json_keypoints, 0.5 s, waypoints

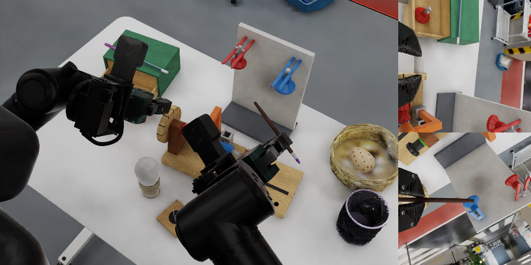R 535 -145 222, 91 4 -41, 37 -51 78, 7. L 500 139 175, 71 11 -69, 15 -99 0, 30. Camera 18 -325 967, 47 34 -81, 59 -81 0
{"right": {"points": [425.0, -149.4, 270.7, 529.6, -137.9, 211.5, 539.5, -151.6, 232.4]}, "left": {"points": [414.2, 125.3, 258.0, 503.8, 113.9, 175.2, 496.1, 163.1, 175.1]}}

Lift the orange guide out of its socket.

{"right": {"points": [445.1, -197.6, 281.1, 541.9, -215.3, 211.7, 551.8, -217.2, 228.9]}, "left": {"points": [441.5, 8.7, 230.8, 543.2, -2.9, 163.2, 536.3, 47.0, 163.1]}}
